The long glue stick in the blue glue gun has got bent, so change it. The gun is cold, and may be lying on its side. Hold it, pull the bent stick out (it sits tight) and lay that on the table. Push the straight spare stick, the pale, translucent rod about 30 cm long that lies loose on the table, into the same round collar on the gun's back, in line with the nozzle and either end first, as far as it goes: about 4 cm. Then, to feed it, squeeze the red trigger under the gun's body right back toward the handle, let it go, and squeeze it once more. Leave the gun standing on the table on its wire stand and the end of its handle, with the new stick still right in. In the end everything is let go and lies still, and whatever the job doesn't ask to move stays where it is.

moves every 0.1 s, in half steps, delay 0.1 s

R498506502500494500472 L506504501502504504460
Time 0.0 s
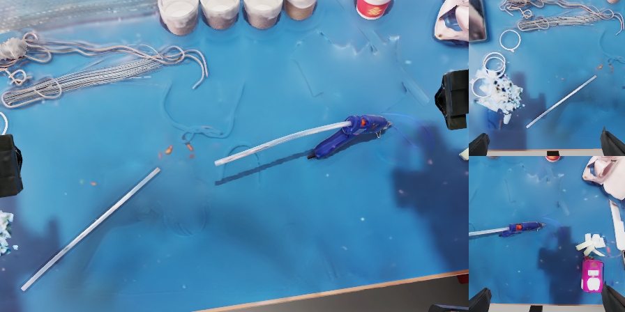C569 R566656326491588546599502515092 L415653305497587549599497512092

R497512506500488500472 L514508501501508506460
R491526511498474498487 L532516499507520515464
R486538517496460498500 L545516496510530523481
R484550521494450497500 L555516491513538531491
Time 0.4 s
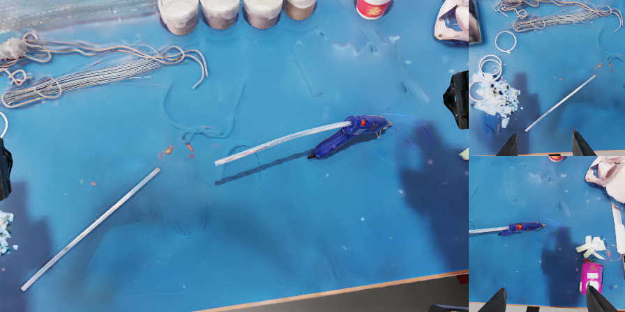C569 R565658327489588545598501521065 L418657307497587549600499506039

R482554522494444497500 L555518491513540535500
R480554522496440498500 L551524490511540537500
R478550522498438498500 L549528492511538537500
R478550520498436498500 L547528492511538539500
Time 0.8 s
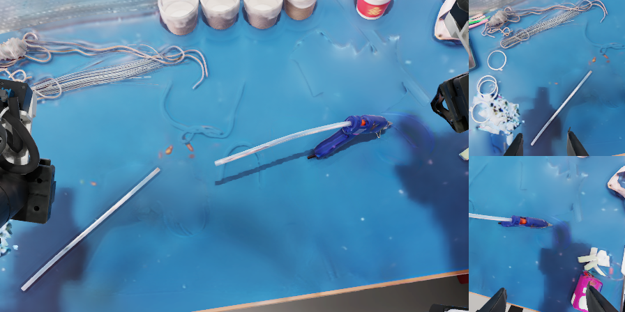C569 R564667331481591538590500544065 L429661307496582556598515484034

R478552520500436500500 L547526492513538539500
R480552522500436500500 L545524494513538539500
R480552522500438500500 L545524494513538539500
R478552522500438500500 L545526496513538539500
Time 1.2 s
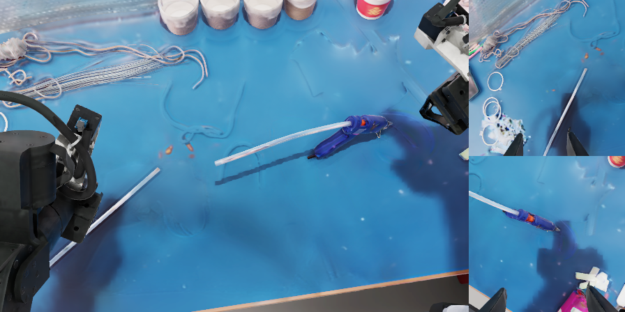C569 R562675335473592528573501569065 L439667306496578563588533465034

R478550520500438500500 L545526496513538539500
R478550520500436500500 L545524496515538539500
R478548522500436500500 L545524496515538539500
R476544524502436500500 L545524496515538539500
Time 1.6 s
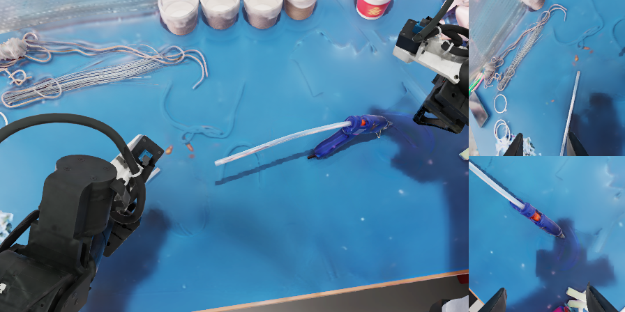C569 R561686339468594514548503588065 L450673306498572569568552448034

R474538526504436502500 L544524498515538539500
R474536526504436502500 L544524498515538539500
R474538526504436502500 L544524498515538539500
R474540526504436502500 L547524496515540539500
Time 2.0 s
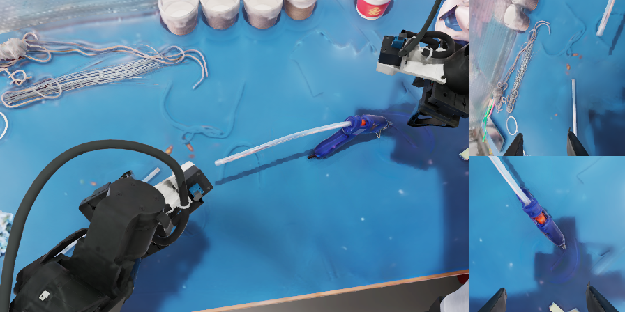C569 R559695343466594502520505598065 L460679306502567574545565440034

R476540526502436502500 L546526498515540539500
R478542526502436500500 L548530498512540541500
R480544526502436498500 L550532498512540541500
R482544522502440498500 L550534498510540541500
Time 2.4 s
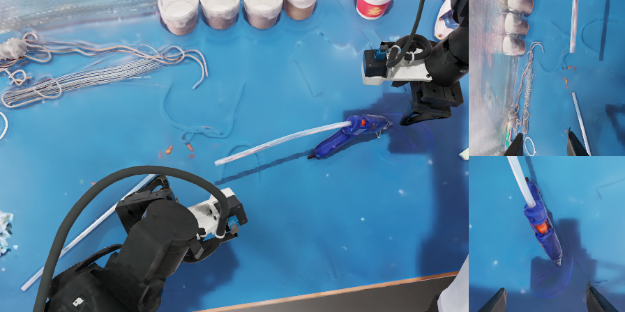C569 R556702347467594490491507599065 L469683307508562578520576438034

R484538521502446498500 L542530498511536539500
R488530517502456500500 L532524497509530533500
R491518513502466500500 L526520496508524527500
R493512509502476500500 L524516498508522523500
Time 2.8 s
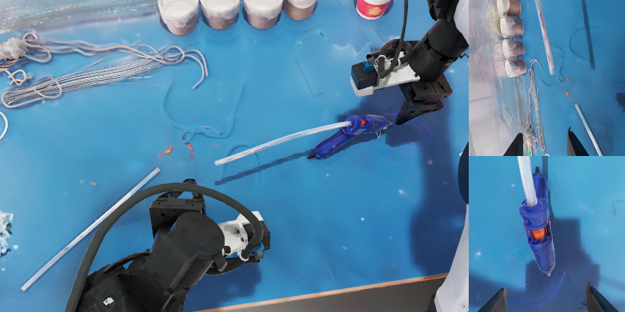C569 R555708350471594483471508595065 L475687307512560579500580440034

R491508505502482500500 L522514498506518521500
R491508505500484500500 L518512498504516518500
R491508505500486500500 L516512497505514516500
R492508503500488500500 L512508497505512512500
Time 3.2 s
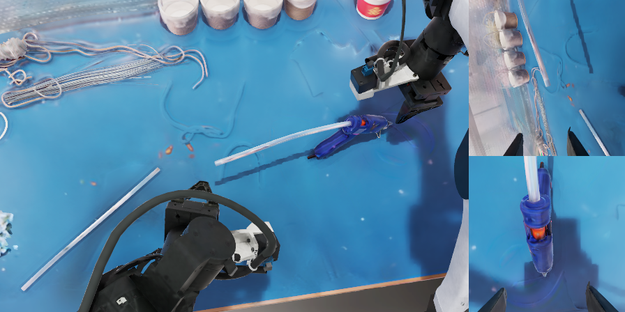C569 R555709351473594482464508593065 L479689307514559579488581442034

R492504501500492502500 L512510497503512512500
R492502503500494502500 L514510497505512510500
R492502503500494502500 L514508497503512510500
R492502503 L509508495501508508500
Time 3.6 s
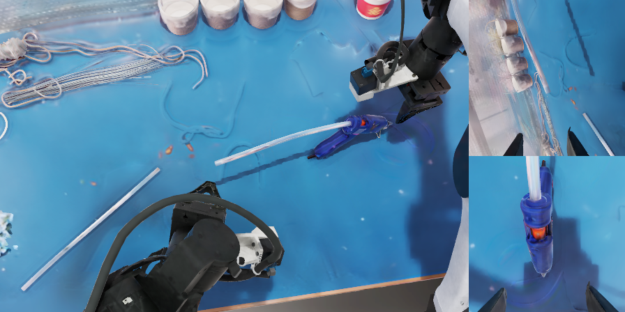C569 R555709351473595482462507592065 L481690307515558580481581445034

R492502501 L506504497501506506500
R494502499 L506504497
L504504496
L504502496
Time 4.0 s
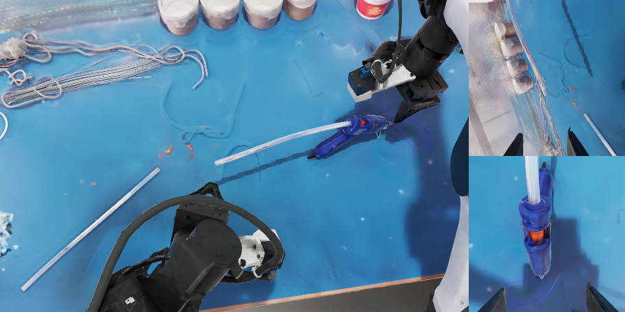C569 R554710351473594481460507591065 L481690307516558580479581445034

hold
hold
hold
hold
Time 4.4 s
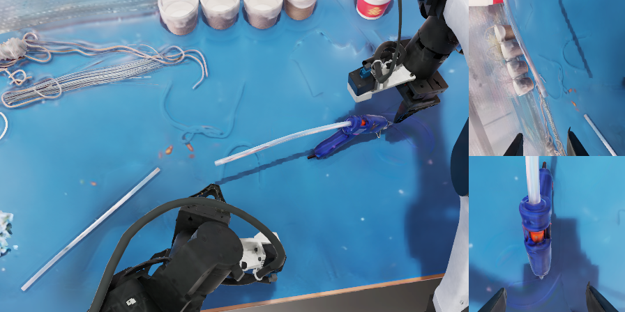C569 R554710351473594481460507591065 L482691306516558580477581446034

hold
R497504494499502506500
R495510490501506510500
R490526477500508520500
R489532467500512528500
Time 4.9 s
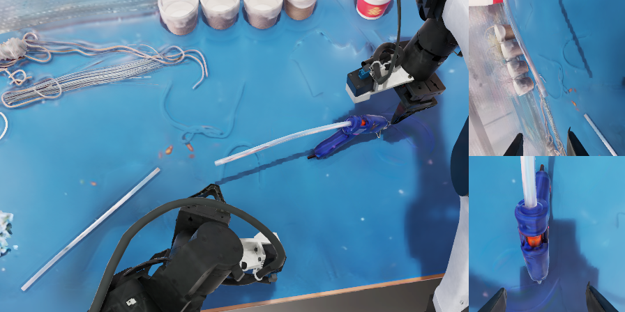C569 R552714351469593480461507592065 L482691306516558580477581446034

R485524471499510532500
R486514481501510532500
R485506491501506528500
R487506491500504524500
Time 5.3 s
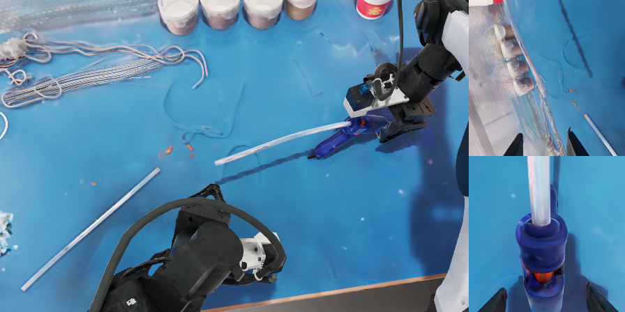C569 R549720347455587479463504593065 L482691306516558580477581446034

R493504493501504516500
R499508492499504510500
R505506492497504506500
R507506493
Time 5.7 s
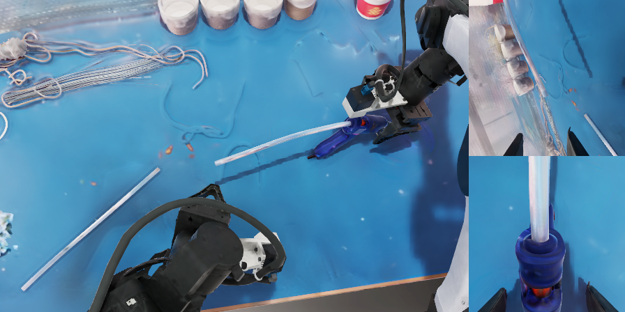C569 R547720347450584479463501593065 L482691306516558580477581446034

R509506493498504502460
R509506493498504502460
R509504495500504502460
R504502498500502502474
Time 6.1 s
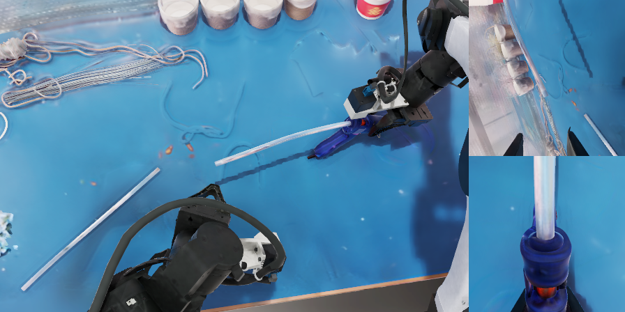C569 R547721346449583479464501593026 L482691306516558580477581446034

R502502498500500500476
R502502498500498498476
R502502498500498498476
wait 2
R499490494
R495478491496500496490
R474464478491502493490
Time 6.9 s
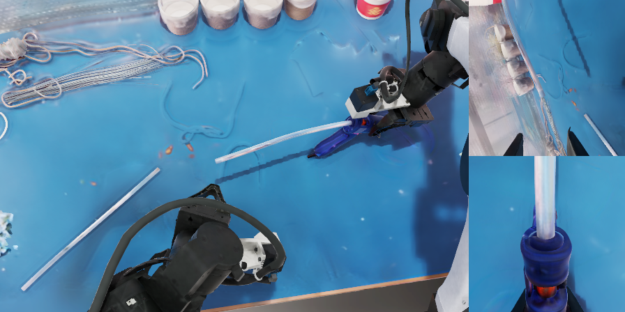C569 R547721346448583479465501594025 L482691306516558580477581446034

R455450468487504493490 L500500502
R429450464485506493490 L500502502
R415452458483508492490 L502502504
R414460456481510492490 L500506504
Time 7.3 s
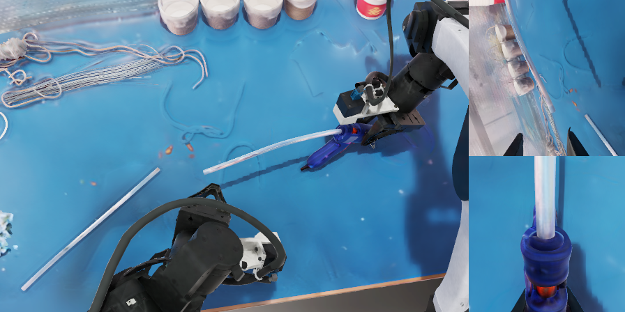C569 R542719340453583471463512592025 L482691306516558580477581446034

R438464470486512495490 L500506504
R440466471486512495490 L500508504
R433464464484514497490 L499510506
R418464455480512494490 L499510508
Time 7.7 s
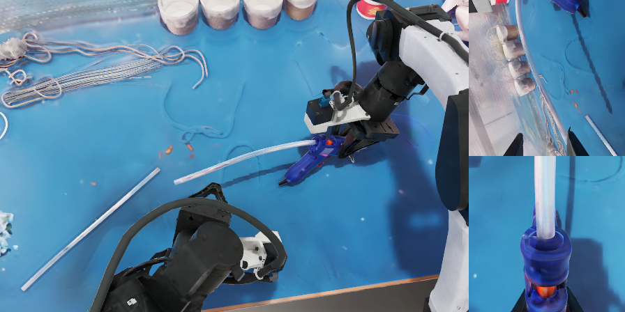C569 R533719334457582463466523591025 L482690307517557580478581446034

R429464466484512499490 L499510506
R429462466484514499490 L499510506
R427464463484514499490 L499510508
R421464459482512498490 L497510508
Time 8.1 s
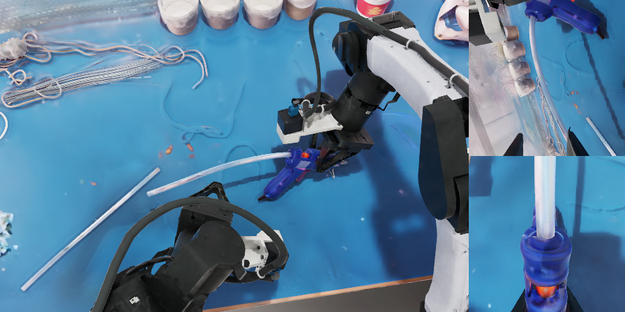C569 R523719327461581457469533589025 L483691307517557580478582447034

R425464461482512500490 L497512508
R436464470484514503490 L499510506
R446468477488514503490 L499512506
R450470479488512503490 L499510506
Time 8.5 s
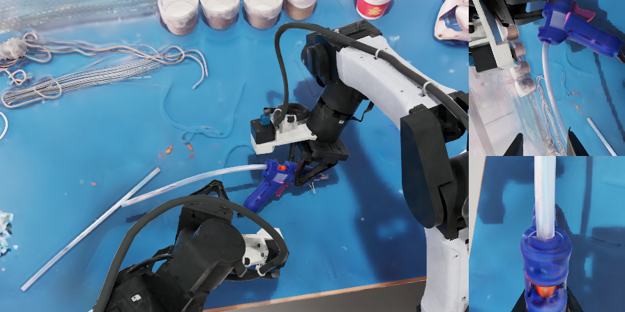C569 R514718321463579451473542587025 L483691308516557581478582447034

R453470482490510503490 L497510506
R459472486491508505490 L497510506
R461472488491508505490 L497510506
R463474489491506505490 L500508504
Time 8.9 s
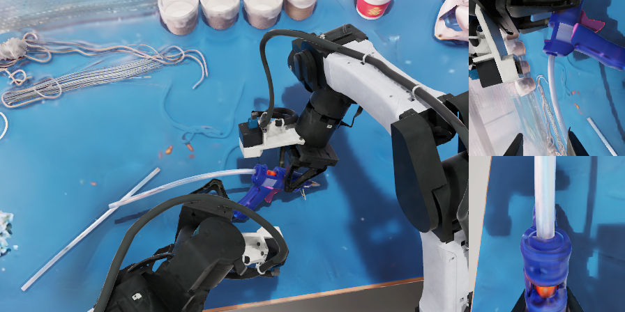C569 R511717319463578449475545586025 L483691308516557581478582447034

R465474491493506505490 L500510504
R464476493493506507490 L500510504
R466476495493506507490 L499510506
R468476497495506508490 L500508504
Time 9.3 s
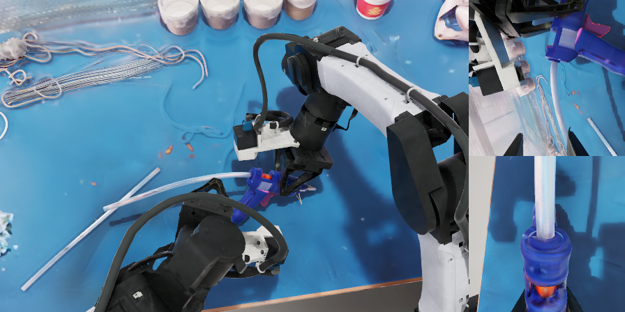C569 R509717317463577447476547585025 L482692309516557581478582447034

R470478499495506508490 L502504502
R474478500497504508490
R474478502497504508490
R474478502497504508490
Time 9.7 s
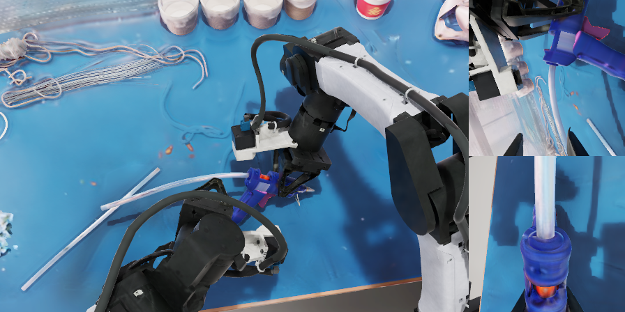C569 R509717317463576447477548585025 L483693309516558580477581446034

R476478502497504508490
R478482502497504506490
R486488503
R492494501
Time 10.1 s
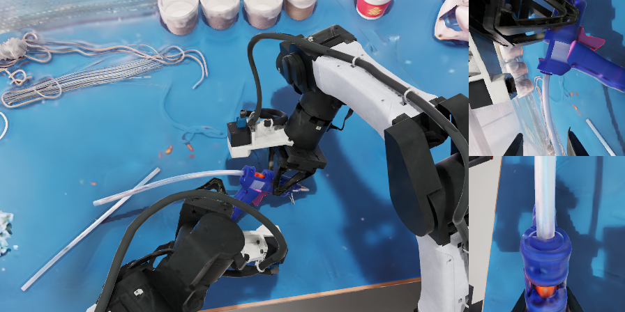C569 R506714317461575447477548585025 L483693309516558580477581446034

hold
hold
hold
hold
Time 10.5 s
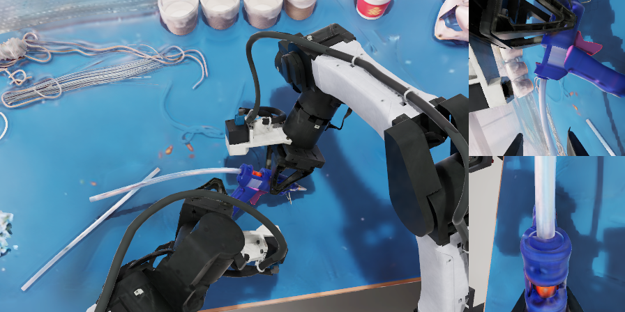C569 R505714317460574447477548585025 L483693309516558580477581446034

L503502510500498498495
L504508520500498498495
L511518539498498496500
L515524552498498496500
L516526550
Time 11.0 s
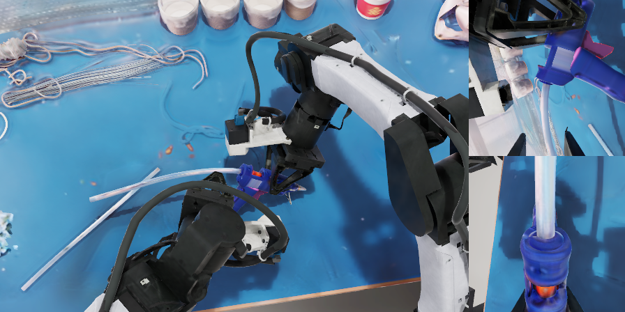C569 R505714317460574447477548585025 L483697315514558580480581445030

L518518544
L519500532
L518490524
L515482515
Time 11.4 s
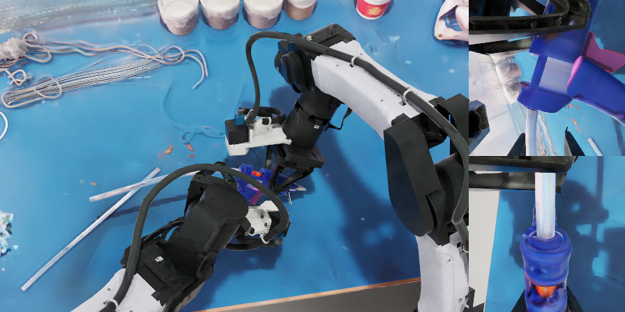C569 R505714317460574447477548585025 L484702319514560579479579443030

L513478513
L511478511
L511478511
L511478511504500496470
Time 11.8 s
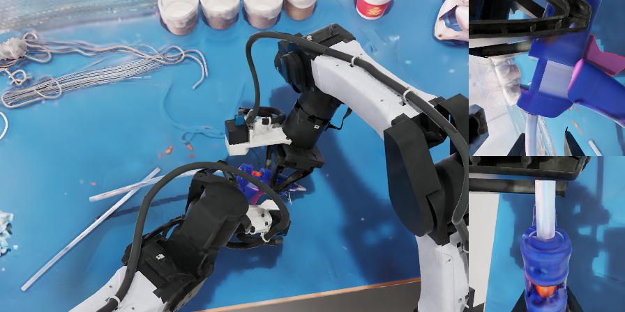C569 R505714317460574447477549585025 L484702320514560579479579443030

L511478511504500496470
L507488507502500498492
L506494503500500498494
L506494503500500498494
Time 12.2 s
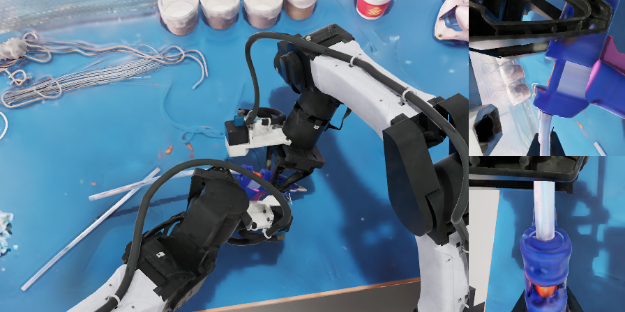C569 R506714316460574446478549584025 L485701321515559579480580444007

L506494503500500498494
L504494502
L502494502
L498492502
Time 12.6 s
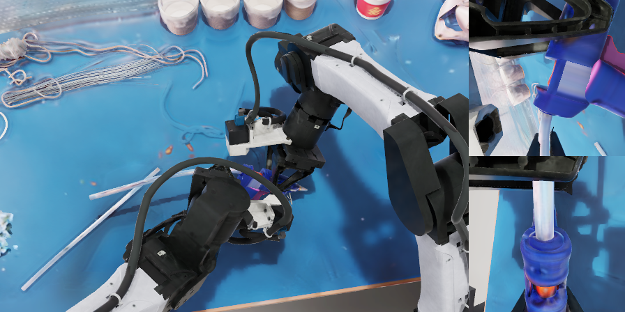C569 R506714317460574446478549584025 L485700321515559579479580444007

L494488501
L482480502
L470474503
L451462504
R506504501 L437454504
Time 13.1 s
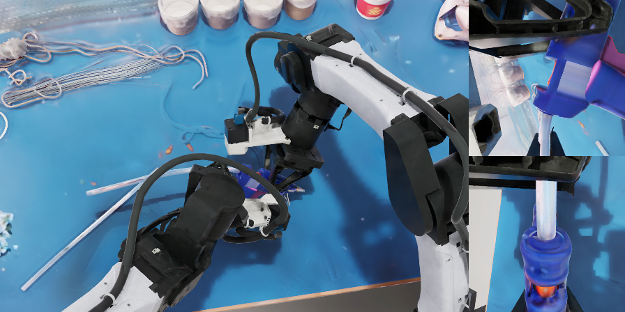C569 R504713316458572446477550584025 L484700321517561578478579443006

R514508505505496494490 L427446508506496499494
R524512506507496491490 L421440511508492499494
R533518509507496487490 L429444512510488499494
R534518507505496486490 L447450511512490499494
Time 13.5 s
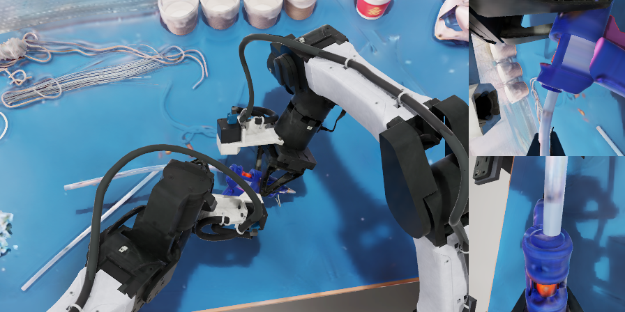C569 R502713316457572446475548584025 L475695322518562576479578441006

R510506497 L478480500506498503494
R495498490 L484498495
R491496489494502503490 L491500493
R491494491495504506490 L491500493
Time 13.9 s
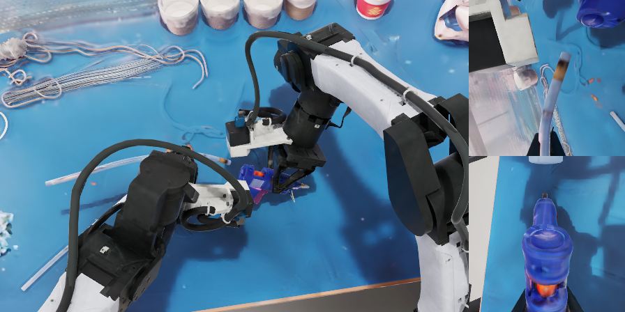C569 R507715317462576447476547585025 L472690324517559579481581444006

R490492495495504506490 L491500493
R490492497498504504490 L490500495
R492492501 L492504495
R496494502 L494508495
